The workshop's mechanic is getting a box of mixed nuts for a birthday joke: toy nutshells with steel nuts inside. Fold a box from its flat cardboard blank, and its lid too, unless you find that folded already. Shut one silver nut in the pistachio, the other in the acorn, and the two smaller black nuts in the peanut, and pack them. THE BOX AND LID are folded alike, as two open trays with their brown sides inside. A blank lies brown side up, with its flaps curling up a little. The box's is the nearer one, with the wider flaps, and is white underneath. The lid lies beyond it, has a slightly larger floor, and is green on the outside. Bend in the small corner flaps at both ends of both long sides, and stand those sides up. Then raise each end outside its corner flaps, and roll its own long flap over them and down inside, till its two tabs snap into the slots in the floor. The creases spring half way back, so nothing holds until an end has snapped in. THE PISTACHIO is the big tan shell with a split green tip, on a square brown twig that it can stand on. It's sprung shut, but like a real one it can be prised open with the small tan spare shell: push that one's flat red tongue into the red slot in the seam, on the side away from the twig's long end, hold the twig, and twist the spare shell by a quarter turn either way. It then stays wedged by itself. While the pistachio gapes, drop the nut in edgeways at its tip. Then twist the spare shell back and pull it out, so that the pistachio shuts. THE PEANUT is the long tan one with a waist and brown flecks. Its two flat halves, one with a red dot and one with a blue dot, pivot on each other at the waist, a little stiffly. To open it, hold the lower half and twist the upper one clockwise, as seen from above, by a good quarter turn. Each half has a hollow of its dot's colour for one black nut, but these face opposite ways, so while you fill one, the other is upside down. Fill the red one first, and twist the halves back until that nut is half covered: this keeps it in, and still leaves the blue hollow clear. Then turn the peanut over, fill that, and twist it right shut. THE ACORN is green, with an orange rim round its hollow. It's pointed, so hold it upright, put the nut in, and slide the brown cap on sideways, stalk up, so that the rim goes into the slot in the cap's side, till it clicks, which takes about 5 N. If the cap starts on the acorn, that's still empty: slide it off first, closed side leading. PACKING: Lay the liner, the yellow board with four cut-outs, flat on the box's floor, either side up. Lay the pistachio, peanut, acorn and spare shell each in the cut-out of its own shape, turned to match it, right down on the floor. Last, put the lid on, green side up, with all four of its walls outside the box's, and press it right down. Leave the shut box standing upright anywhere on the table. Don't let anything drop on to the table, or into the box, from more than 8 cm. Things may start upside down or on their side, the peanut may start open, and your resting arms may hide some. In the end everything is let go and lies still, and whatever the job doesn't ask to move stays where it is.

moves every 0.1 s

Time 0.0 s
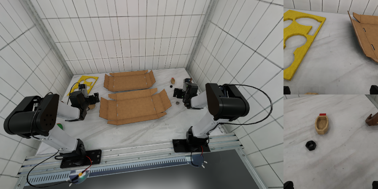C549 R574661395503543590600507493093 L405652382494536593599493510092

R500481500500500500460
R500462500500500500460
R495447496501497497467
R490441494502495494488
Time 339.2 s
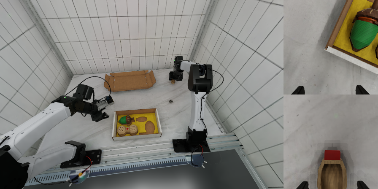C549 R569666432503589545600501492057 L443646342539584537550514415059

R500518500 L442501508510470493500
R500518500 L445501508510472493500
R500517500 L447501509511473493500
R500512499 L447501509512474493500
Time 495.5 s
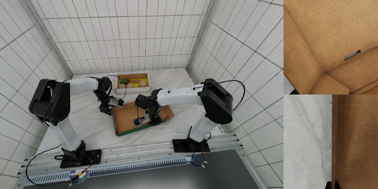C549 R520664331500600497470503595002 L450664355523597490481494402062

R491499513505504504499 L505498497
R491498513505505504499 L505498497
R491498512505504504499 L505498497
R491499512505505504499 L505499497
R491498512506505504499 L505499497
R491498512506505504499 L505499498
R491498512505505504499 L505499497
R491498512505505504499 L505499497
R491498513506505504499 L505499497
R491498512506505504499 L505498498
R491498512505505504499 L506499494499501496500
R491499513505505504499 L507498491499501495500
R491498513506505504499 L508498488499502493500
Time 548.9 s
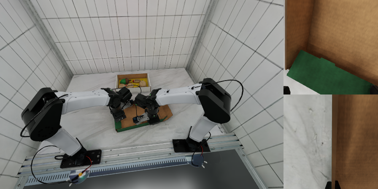C549 R519665334498600501476498597002 L457660350486594529549533419093

R496501504501497502499 L485501490497478502500
R496501504501497502499 L485501490496477502500
R496501504501497502499 L486502489495476502500
R496501504501497502499 L487504489494476500500
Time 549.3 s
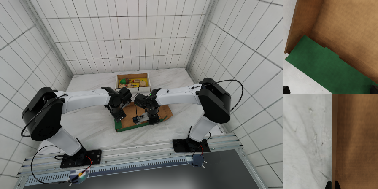C549 R519665334498600501476498597002 L454659348481595526564532431093

R496501504501497502499 L488506490493475498500
R496501504501497502499 L489508489492475496500
R496501504501497502499 L490509489491476494500
R496501504501497502499 L491510488490477494500
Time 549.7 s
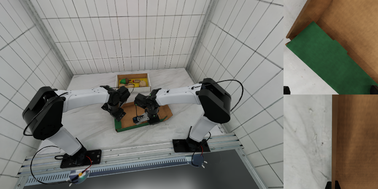C549 R519665334498600501476498597002 L451660346482597518580525446093

R496501504501497502499 L491510487490477493500
R496501504501497502499 L492510487491477493500
R496501504501497502499 L493510486491476493500
R496501504501497502499 L495510485493476493500
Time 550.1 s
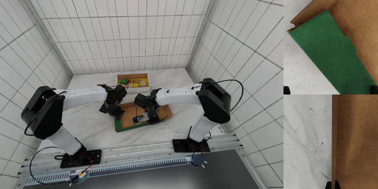C549 R519665334498600501476498597002 L450662344487599510592516464093

R496501504501497502499 L495510484493476493500
R496501504501497502499 L496509484494476493500
R496501504501497502499 L497509483495476493500
R496501504501497502499 L497509483495476493500
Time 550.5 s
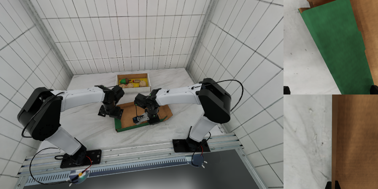C549 R519665334498600501476498597002 L449663341493599507598508485093

R496501504501497502499 L497509483495476493500
R496501504501497502499 L497509484494476492500
R496501504501497502499 L497509484494476492500
R496501504501497502499 L498507486494482495500
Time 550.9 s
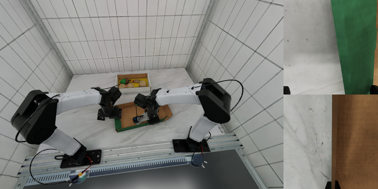C549 R519665334498600501476498597002 L448665338500600506600500507093

R496501504501497502499 L498506489495489497500
R496501504501497502499 L498505491495494499500
R496501504501497502499 L497504492495496500500
R496501504501497502499 L497504493495497500500
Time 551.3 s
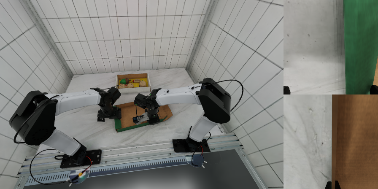C549 R519665334498600501476498597002 L448665337501600505599498512093

R496501504501497502499 L497504493496498500500
R496501504501497502499 L497504493496498500500
R496501504501497502499 L497504493496498500500
R496501504501497502499 L497504493496499500500
R496501504501497502499 L497504493496499500500
R496501504501497502499 L497504493496499500500
R496501504501497502499 L497504493496499500500
R496501504501497502499 L497504493496499500500
R496501504501497502499 L500505494496498500491
R496501504501497502499 L503506496496498500491
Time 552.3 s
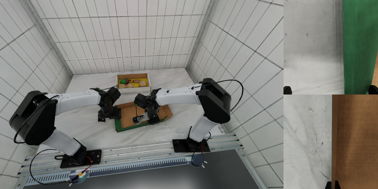C549 R519665334498600501476498597002 L449665337503600505599497514087

R496501504501497502499 L504507497496498502482
R496501504501497502499 L504508498496498503482
R496501504501497502499 L504509500496498504482
R496501504501497502499 L502509500497498504482
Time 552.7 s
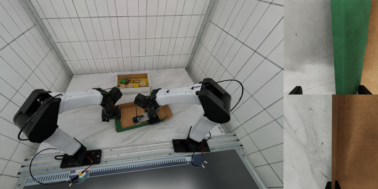C549 R519665334498600501476498597002 L452666337504600503599495515061

R496501504501497502499 L501507500498499504482
R496501504501497502499 L501506500498499504482
R496501504501497502499 L501506500498498504482
R496501504501497502499 L498506499497498505483
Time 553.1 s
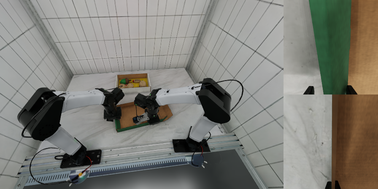C549 R519665334498600501476498597002 L454668338505600503599494516034

R496501504501497502499 L498507500498498505491
R496501504501497502499 L499506500498498505500
R496501504501497502499 L499505501498499504500
R496501504501497502499 L499503502499499504500
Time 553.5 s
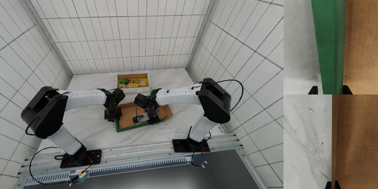C549 R519665334498600501476498597002 L454669337504600501598496518028

R496501504501497502499 L499502502500500503500
R496501504501497502499 L499501502500500503500
R496501504501497502499 L499501502500500503500
R496501504501497502499 L499501502500500503500
R496501504501497502499 L499501502500500503500
R496501504501497502499 L499501502
R496501504501497502499 L499501502
R496501504501497502499 L499501502
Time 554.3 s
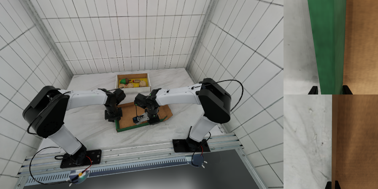C549 R519665334498600501476498597002 L454670337502600501598497518028

R496501504501497502499 L499500502
R496501504501497502499 L499499501
R496501504501497502499 L499499501
R496501504501497502499 L499499501
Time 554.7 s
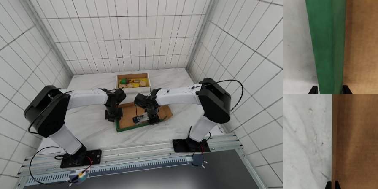C549 R519665334498600501476498597002 L454670338502600501598498518028

R496501504501497502499 L499499501500500501472
R496501504501497502499 L499499501500500501472
R497501503501497502499 L497499500500500501489
R497501503501496502499 L499499497499503500493
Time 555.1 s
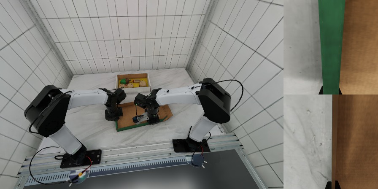C549 R518665334498600501477498597002 L454670338501600502598499521008

R497501503501496502499 L499499497499503500493
R497501503501496502499 L499499497499503500493
R497501503501496502499 L499497497499503500493
R497501503501496502499 L499494497499503500493
R497501503501496502499 L499494497499503500493
R497501503501496502499 L499495497499503500493
R497501503501496502499 L499495497499503500493
R497501503501496502499 L499494497499503500493
R497501503501496502499 L499495497499503500493
R497501503501496502499 L499494497499503500493
R497501503501496502499 L499494497499503500493
R497501503501496502499 L499495497499503500493
R497501503501496502499 L499495497499503500493
R497501503501496502499 L499495497499503500493
R497501503501496502499 L499495497499503500493
R497501503501496502499 L499494497499503500493
R497501503501496502499 L499495497499503500493
R497501503501496501523 L499495497
R497501503501496501523 L499495497
R498500502501496501517 L500496498
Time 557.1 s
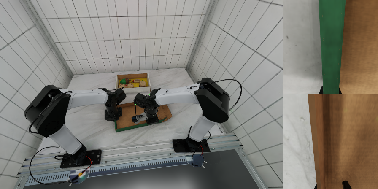C549 R517666335495600502478497597024 L453669338499600501598501519008

R503497499500496500500 L503496501
R504496499500496499500 L504496501
R505496499500496499500 L505496501500501497493
R505495499501496499500 L505496500500501497493
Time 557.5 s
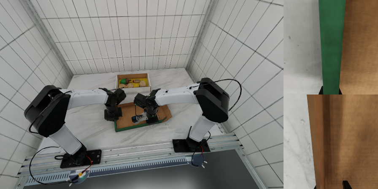C549 R516667335495600502478497597024 L453669338498600501598502519008

R505495499501496498500 L505496500500501497493
R505482499501496498500 L505497500500501496493
R505469499501496498500 L506497501500501496493
R506461500501499500500 L506497500500501496493
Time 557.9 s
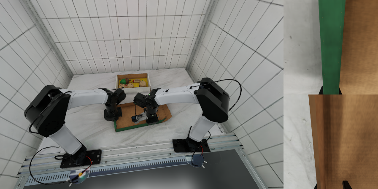C549 R516665335495600501478498598024 L453669338497600501598502519008

R507456500502502501500 L506497501500501496493
R511461499504510503500 L506494502501502496493
R514467499505516504500 L505490503501504496493
R517473500506521505500 L502493506502510496493
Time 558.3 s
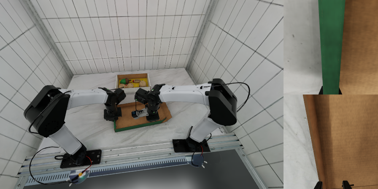C549 R516656335490599505490494599024 L452668337497600500599503517008

R520478498505523504500 L500497510503515496493
R522483496504524503500 L501503511504514495493
R522484496504525503500 L502507511504511495493
R522484496504526503500 L505507509504507495493
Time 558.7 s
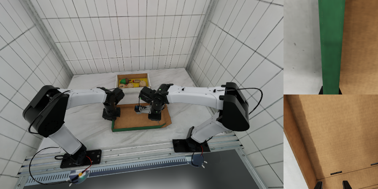C549 R520653334486598511517491598024 L450669339497600500600503505008

R522484497504526503500 L507505507504504495493
R523485497504526503500 L507503506503502496493
R523485497504526503500 L507503506503501496493
R523485497505526503500 L506502505503501496493
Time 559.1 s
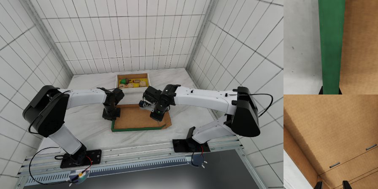C549 R523650332484597519544490589024 L450669339498600501600502502008

R523485497505526503500 L506503505503500496493
R523485497505526503500 L506502505503500496493
R523486497505527503500 L506502505502500496493
R523486497505526503500 L506502505502500496493
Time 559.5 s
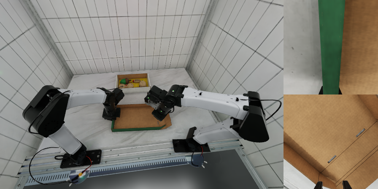C549 R526647332484595526568491572024 L450669339498600501600502502008

R523486497505526503500 L507502505502500496493
R523486497505526503500 L507502505502500496493
R524486497506526503500 L506502505502500496493
R524487497506526502500 L506502505502500496493
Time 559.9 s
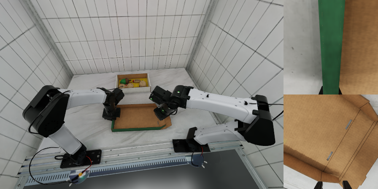C549 R528644331486593533586495550024 L450669339498600501600502502008

R525487497506526502500 L506502505502500496493
R521489498505519500500 L506502505502500496493
R521489499505517500500 L507502505503500496493
R520488499505516500500 L507502505502499496493
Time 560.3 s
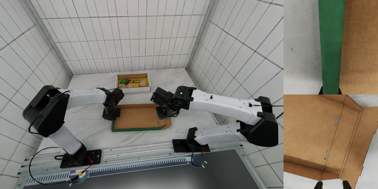C549 R531643330491592537596497529024 L450669339498600501600502501008

R519487499506515500500 L506501505502499496493
R519486499506515501500 L506501504502499496493
R519485500507515501500 L506501504502499496493
R517485500506512500500 L506501504502499496493
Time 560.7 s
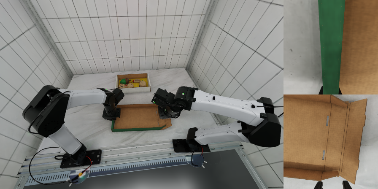C549 R532642330495591540599500512024 L450670339498600501600502501008

R516486500506509499500 L506500504502499496493
R515486501506507499500 L506500504502499496493
R513486501505504498500 L506500504502499496493
R511486501505501498500 L506500504502499496493
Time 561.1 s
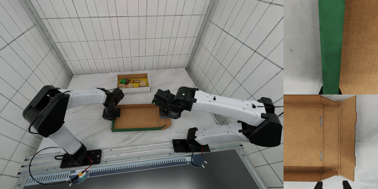C549 R533642329498591541600501503024 L450670339498600502600502501008

R510486501505498498500 L506500504502499496493
R509487501505497497500 L505500504502499497493
R509487501505497497500 L505500504501499497493
R509487501505497497500 L504500503
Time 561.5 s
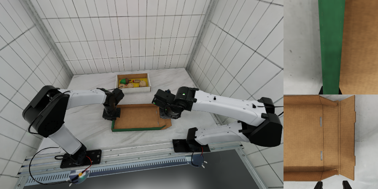C549 R533642329498591542600501501024 L451670339499600502600501501008

R509487502505497497500 L504500502
R509487502505496497500 L503500502
R509487501505496497500 L503500502
R509487501504496497500 L503500502
R509487501505496497500 L503500502
R509487501505496497500 L503500502
R509488501504496497500 L503500502
R509487501504496497500 L503500501
R509488501504496497500 L502500501
R509488501504496497500 L502500501
R509488501504496497500 L502500501
R509488501504496497500 L502500501
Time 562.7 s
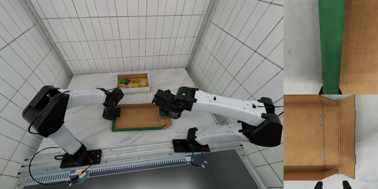C549 R534641329499591542600501501024 L451670340500600502600500502008

R509488501504496497500 L502500501
R508489501504497498500 L502500501
R506493501503497498500 L502500501
R503497501502498498500 L502500501
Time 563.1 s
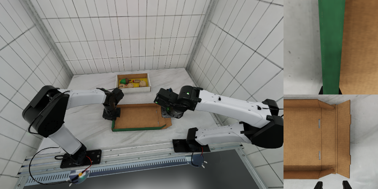C549 R536639330498590544600500503024 L451670340500600502600500502008

L502500501
L502500501
L502500501
L502500501
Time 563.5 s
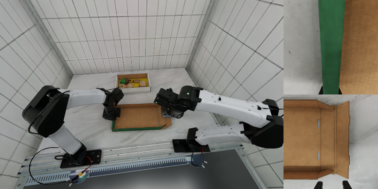C549 R536639330499589545600499504024 L451670340500600502600500502008

R499505513496499499491 L502500501
R498511527492500499491 L502500501
R497511525492500500486
R491514527491496502488
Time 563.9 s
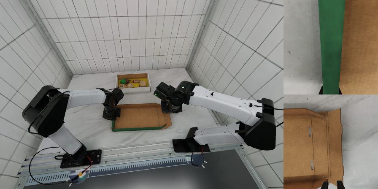C549 R538641337505592540600495500006 L451670340500600502600500502008

R487514528489494504491
R488514530489496505500
R486515533489496505500
R485516534488495506500
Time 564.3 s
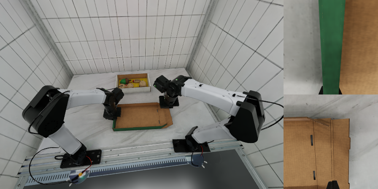C549 R537645346505595530600494501000 L452670340503600503600497502008

R486515534489496505500 L496500499
R488517535488497505500 L495500499
R488517535488497505500 L495500499
R490516533489498505500 L496500499
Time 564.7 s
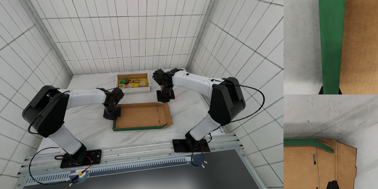C549 R535649359505598518600495502000 L452670340503600503600497502008

R491520533488498505500 L497500498
R492522531487498504500 L497500498
R493519522489498504500 L496500498
R494524513491499504500 L496500499
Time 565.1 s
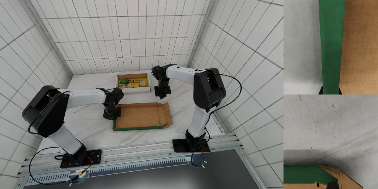C549 R533654370504599510600496503000 L452670340503600503600497502008

R496528505492499504500 L496500499
R496530502494500504500 L497500498
R496532499495500503500 L497500498
R495524490497500504500 L497500498
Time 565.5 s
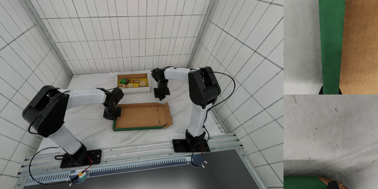C549 R533661372503600507600497504000 L452670340503600503600497502008

R496519482497500503500 L496500499
R495512477497501503500 L496500499
R492503475498501504500 L496500499
R488497476500502504500 L497500498
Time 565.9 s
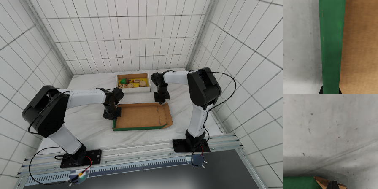C549 R533665366504600505600496505000 L452670340503600503600497502008

R487496475499502504500 L497500498
R488492477498503504500 L497500498
R490488479497503503500 L497500499
R494479477497503503500 L496500498
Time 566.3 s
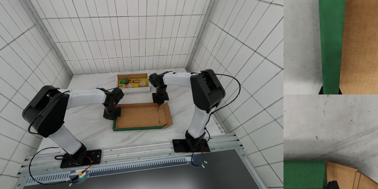C549 R530662362503600507600496505000 L452670340503600503600497502008

R497472473497503503500 L497500499
R500476464497503503500 L497500499
R502482456497503503500 L497500499
R504493459496503502500 L497500499
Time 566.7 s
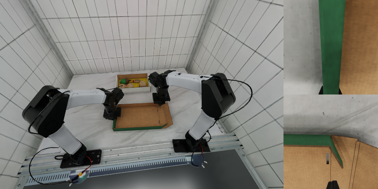C549 R529654354501600509600498506000 L452670340503600503600497502008

R507502454494503501500 L497500499
R507506453494503501500 L497500499
R507506452495503501500 L497500499
R507504451496504502500 L497500499
